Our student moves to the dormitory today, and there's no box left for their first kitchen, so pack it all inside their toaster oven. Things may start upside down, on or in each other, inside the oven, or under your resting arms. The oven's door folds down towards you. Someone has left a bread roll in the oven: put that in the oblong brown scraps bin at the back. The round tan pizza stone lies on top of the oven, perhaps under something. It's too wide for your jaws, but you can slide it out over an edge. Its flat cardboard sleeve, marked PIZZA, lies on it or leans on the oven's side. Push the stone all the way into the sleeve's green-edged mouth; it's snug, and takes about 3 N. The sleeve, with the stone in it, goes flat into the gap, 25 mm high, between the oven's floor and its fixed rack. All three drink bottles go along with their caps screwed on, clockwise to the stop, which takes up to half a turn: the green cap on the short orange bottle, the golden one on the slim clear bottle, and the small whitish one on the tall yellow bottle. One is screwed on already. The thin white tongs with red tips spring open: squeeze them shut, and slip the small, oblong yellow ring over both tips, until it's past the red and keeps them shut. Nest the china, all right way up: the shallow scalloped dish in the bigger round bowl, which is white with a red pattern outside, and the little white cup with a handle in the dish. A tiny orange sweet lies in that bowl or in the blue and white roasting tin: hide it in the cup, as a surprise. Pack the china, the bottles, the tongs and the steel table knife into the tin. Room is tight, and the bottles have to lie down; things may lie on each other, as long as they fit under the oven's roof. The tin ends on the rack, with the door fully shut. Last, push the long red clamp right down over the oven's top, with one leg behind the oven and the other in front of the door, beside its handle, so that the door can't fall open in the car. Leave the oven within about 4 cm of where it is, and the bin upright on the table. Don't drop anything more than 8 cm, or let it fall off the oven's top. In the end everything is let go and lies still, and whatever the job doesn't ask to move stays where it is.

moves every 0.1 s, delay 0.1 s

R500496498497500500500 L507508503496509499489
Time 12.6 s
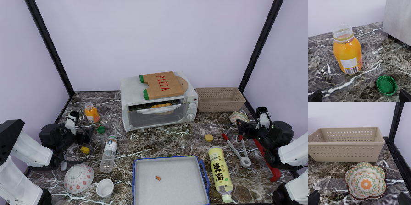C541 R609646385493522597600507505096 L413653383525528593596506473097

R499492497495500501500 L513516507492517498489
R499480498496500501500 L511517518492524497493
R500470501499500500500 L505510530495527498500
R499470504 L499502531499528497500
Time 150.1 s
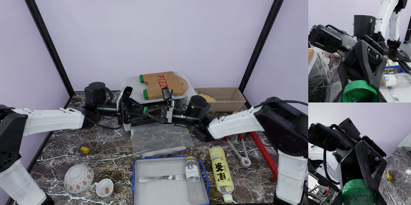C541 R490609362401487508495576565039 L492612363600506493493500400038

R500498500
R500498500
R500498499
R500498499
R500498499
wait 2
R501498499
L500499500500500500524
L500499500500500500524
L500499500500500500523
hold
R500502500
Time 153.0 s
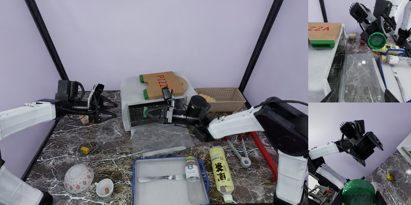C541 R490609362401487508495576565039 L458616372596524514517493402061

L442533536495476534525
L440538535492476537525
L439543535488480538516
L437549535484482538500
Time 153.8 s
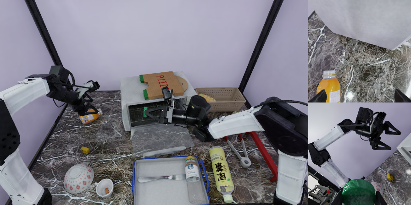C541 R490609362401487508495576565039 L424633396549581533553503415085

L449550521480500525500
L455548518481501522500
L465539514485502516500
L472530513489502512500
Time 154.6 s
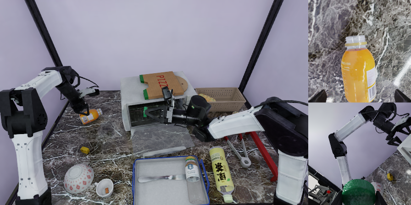C541 R490609362401486508495576565039 L407649407524596515552501415085

L496508498497501500500
L496508499
L497508499
L498506499
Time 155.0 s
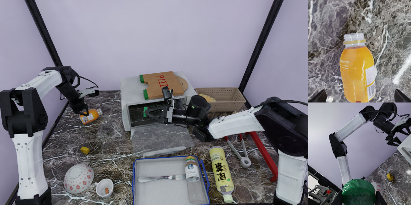C541 R490609362401486508495576565039 L406650406523596513551499414085

hold
hold
L501498501
L501498501
L501498501
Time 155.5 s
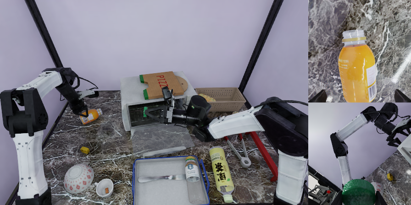C541 R490609362401486508495576565039 L406651406523596513551499414085

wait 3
L504507507501496500500
L506515514503493500500
L509523514502492500500
L509529512501492500500
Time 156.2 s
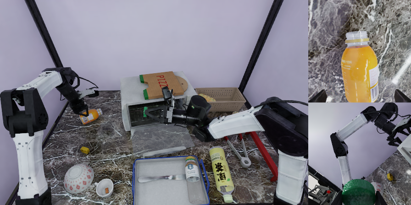C541 R490609362401486508495576565039 L406652409523596516554501416085

L510532506498493500500
L510530503498495500500
L509525503498497501500
L508522501
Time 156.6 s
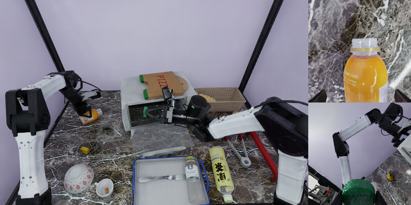C541 R490609362401486508495576565039 L407658410523596516558500418085

L507521501
L506517499
L506518498
L506519497
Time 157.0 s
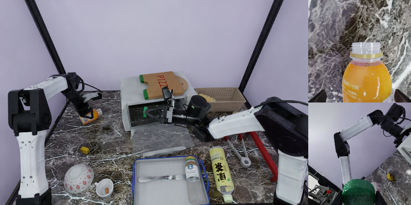C541 R490609362401486508495576565039 L408660411523596517558500419085

L506520496497499501500
L506518496497499501500
L505515497
L505512497
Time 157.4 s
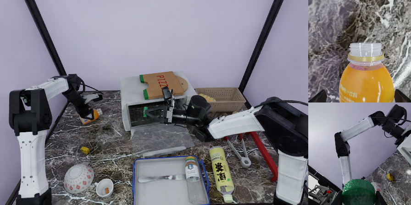C541 R490609362401486508495576565039 L408663411524596516558499419085

L505511497
L505510497
L505510497
L505509497499499501460
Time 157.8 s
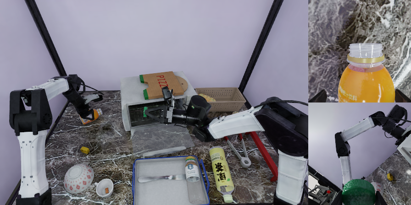C541 R490609362401486508495576565039 L409663411524596515559499419085

L503507498499499501460
L500504499500499501460
L499501500500500501460
L499502499500500501460
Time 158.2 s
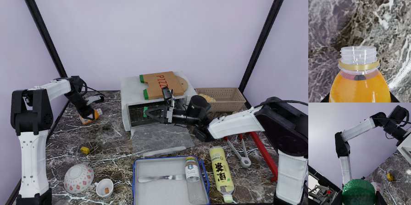C541 R490609362401487508495576565039 L410665410523596515559499419061

L499501499500500501460
hold
hold
hold
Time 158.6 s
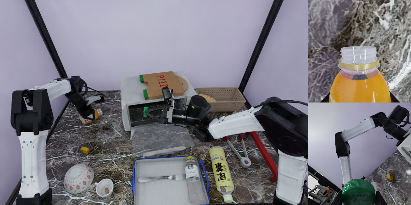C541 R490609362401487508495576565039 L410665410522596515559499420061

hold
R497506497504497494490 L499491494497500500490
R495513494508494488490 L499481488494500500490
R492513492517492484490 L499465492497500500490
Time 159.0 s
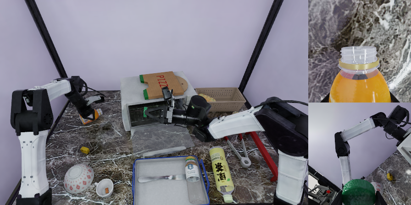C541 R490610362401489507496575566039 L410665410522596515559499420061

R491507491525491483490 L500449498500500499490
R491500492532489485490 L504444502505501498490
R492498491535487486490 L508443502507501497490
R494501489536485486490 L515453489506502495490
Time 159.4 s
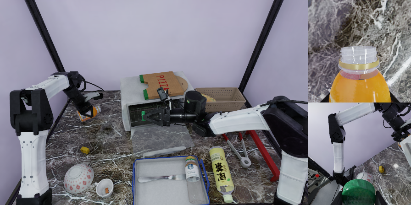C541 R487611359400502497499557582039 L409657409522597513559498420061

R496505489535484486490 L521453482507502493490
R498507488534483487490 L531453471507503491490
R500506487533482489490 L537455465508503489490
R501507486532480490490 L544457458508503487490
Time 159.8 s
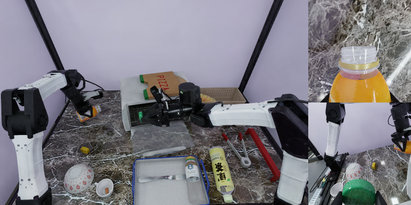C541 R486611357402515487492527596039 L415650400525596513557496418061

R501508486532479491490 L549459454508503485490
R500511486530478493490 L552459451509503483490
R500516486529476493490 L553460451510502482490
R498525485526475493490 L554463450510502480490
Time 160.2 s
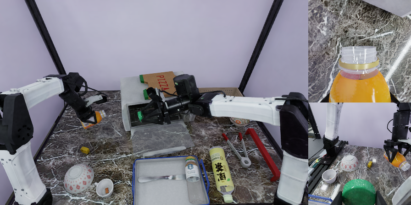C541 R486608354406524478476494597039 L428644382534593514554493416061

R498531485524474493490 L554466450510502480490
R499534483523473494490 L554471451509501478490
R500533482523472495490 L554474451509501478490
R499533482524471499490 L553480449508500477490
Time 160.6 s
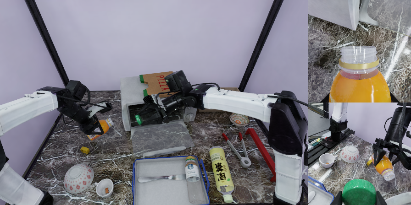C541 R484613352412536467456469584039 L442641362547587518550491414061

R498535482525469501490 L553483448507499477490
R494536484525470504490 L549485450505499477490
R490534486525471507490 L546486455503498478490
R490531482516477505490 L538486465501498480490
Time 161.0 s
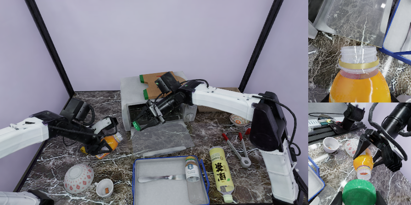C541 R481621351420544458440445558039 L455643342559578520547487413061

R489527478507483502490 L532487471499498483490
R494519480500489500490 L522485487500497487490
R497512486497493499490 L516483498501497490490
R500509493496495498490 L511482506503497493490
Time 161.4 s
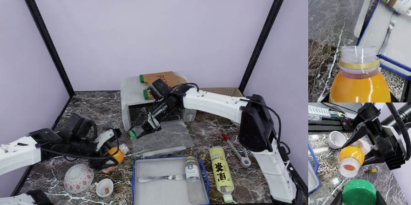C541 R478626346424546453435438544039 L461644333566573518546480414061

R502508496495497498490 L508483507503498494490
R502508496494497497490 L507484506503500495490
R503510496494498497490 L506485506504500495490
R502509496494498497490 L506485505504500496490
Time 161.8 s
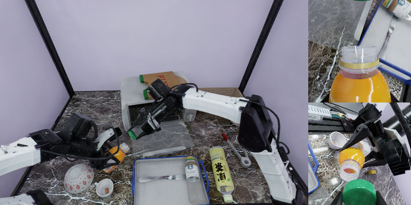C541 R478626346425546452435438543039 L461644334567572519547479414061

R503506497495498498490 L506486504503501496490
R502501498497499499490 L505489503502501497490
R501498499 L504491503
R501497501 L504492502
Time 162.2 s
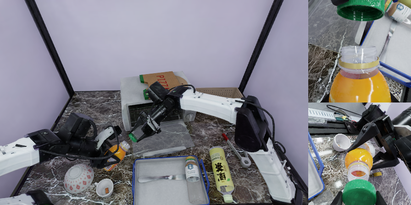C541 R479629345427545449432441545039 L462641335568570521547480414061

R501497501 L502495501
R501498501
R501498501 L500502499
R500498501 L500502499
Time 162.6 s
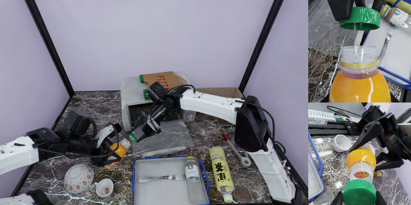C541 R479628344427545449432441545039 L463639335570569521546480414061

R500498501 L500503499
R500498501 L499502500
R500498501
R500498501
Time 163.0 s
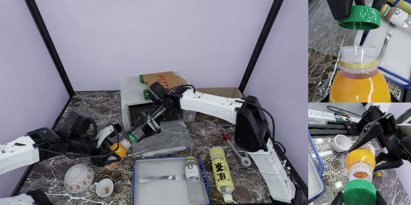C541 R479628345427545449433441544039 L463640335569569521546479414061

R500498500
R500498500
hold
R497501500500499500490
R493503499500497499490
R491505497500497498490
R490509495499497498490
R494517491497497495490
R495520490496498495490
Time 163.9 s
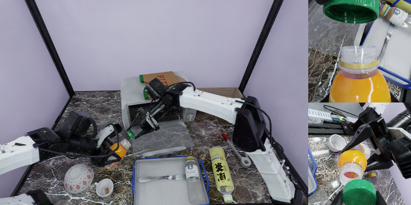C541 R477625346426545449434438543039 L463640335569569521546479414061

R496518492496498495490
R496515493497498496490
R497515494497498496490
R497514494498498497490
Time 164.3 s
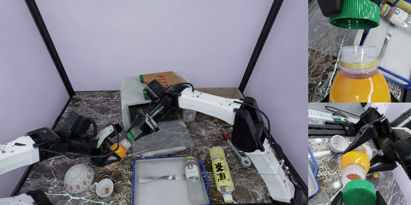C541 R477627345427545448433440543039 L463640335569569521546480414061

R497513495498499497490
R498508496
R499503498
hold
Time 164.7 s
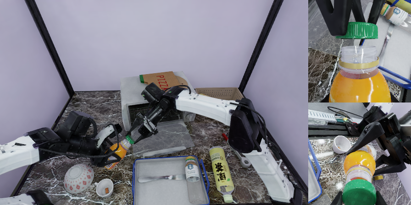C541 R476630343429546447431442543039 L463640335569569520546479414061

hold
hold
R500502500500501500507
R499503499
R496504497
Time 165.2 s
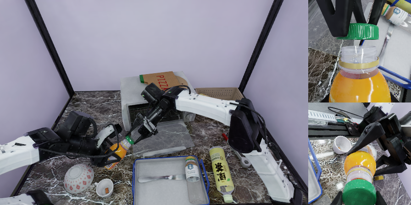C541 R476630343429546447430442543039 L463640335569569520546479414061

R493505496
R491505495
R490506495
R491509496
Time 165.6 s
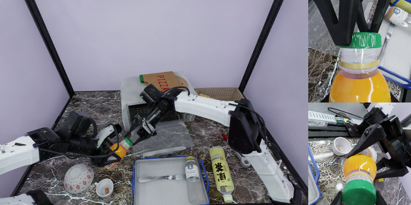C541 R474630341429545446431442542039 L463640335569570520546479414061

R490510495
R491510495 L501498502
R492508496 L502497503
R493507496 L503496503503500498490
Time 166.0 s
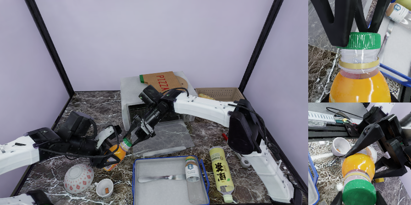C541 R473631341429545447431443544039 L462641334568571519546478414061

R494507496 L503496503503500498490
R494507496485510489500 L503496504503500498490
R494507496469520478500 L502496505503499498490
R494504496456529469500 L503496504503500498490
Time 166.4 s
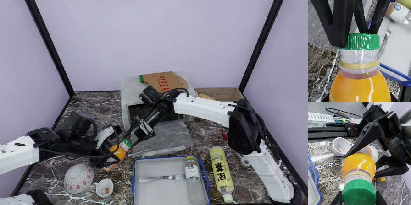C541 R474632341429546447430453554039 L462641334568571519547479414061

R494501496449533464500 L503497502
R495501497445536461500 L501498501
R495501496443537459500 L501498501
R495500496442537458500 L501498501
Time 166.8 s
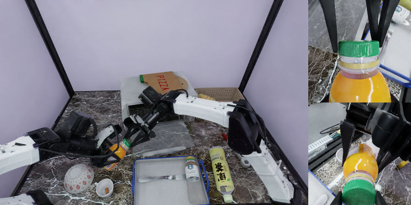C541 R472631341428545447445510583039 L463641335568570521547480414061

R496500496442537458500 L501499500
R497501497441538457500
R497501497441538457500 L500501498
R497501497440538457500
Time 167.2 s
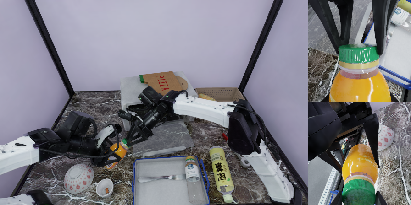C541 R472631342427545448490568573039 L463640335569569521546480414061

R497501497440538456500
R497501498440538456500
R497501498439538456500
R497503498439538456500 L499501499
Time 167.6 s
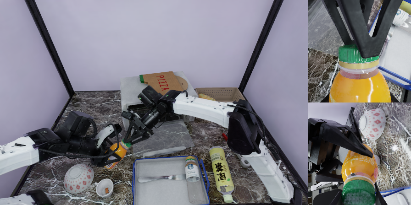C541 R471631342427546448539589523039 L463640335570569521546480414061

R497503498439538456500 L499502499
R497504498438538455500 L499502499
R497504498437539454500 L499502499
R498503498451530465500 L498502501
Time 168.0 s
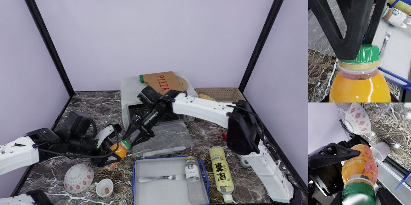C541 R471632343428546449567564462040 L463640335570568520545478414061

R499501497467520476500 L498501502
R498499497480512486500 L498501503
R498499497487507491500 L498502503
R501497500492505494500 L498502503
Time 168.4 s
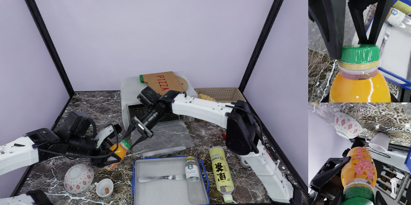C541 R471633343428547449569540440039 L463640334570568520545478413061

R505495502494503496500 L498502503
R509492505496502497500 L499502502
R512490507497502498500 L499502502
R511491506497501498500 L499502501
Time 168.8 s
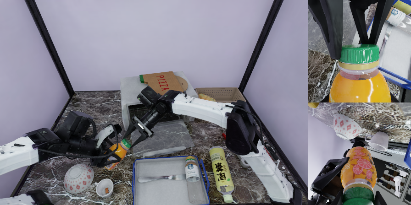C541 R471633343428548449569537438039 L464639335571568520544480413061

R510493505497501498500 L498503500498498502490
R509492504497501499500 L497503499498498502490
R509494504497501499500 L496504498497498502490
R508494504497501499500 L496504498497498502490
